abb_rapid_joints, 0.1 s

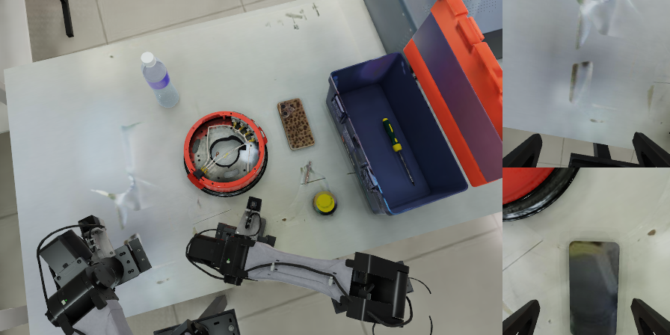R joints 62 107 77 -59 20 92, 205 48 62, 29 -15 -95, -50 -87 -2, 91. L joints 26 70 65 -70 5 14, 219 326 162, 24 4 -97, 20 -98 1, 89. Camera 153 49 949, 24 -7 -97, -26 -97 0
T_ROB_R: MoveAbsJ [62.4,106.7,77.4,-59.5,19.7,91.9], vmax, fine, tool0;
T_ROB_R: g_MoveTo 91.5;
T_ROB_L: MoveAbsJ [25.9,70.3,64.7,-70.2,4.6,14.0], vmax, fine, tool0;
T_ROB_L: g_MoveTo 89.2;

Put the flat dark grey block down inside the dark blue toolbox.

T_ROB_R: MoveAbsJ [63.0,106.5,77.3,-61.3,21.6,93.2], vmax, fine, tool0;
T_ROB_R: g_MoveTo 92.0;
T_ROB_L: g_MoveTo 90.2;
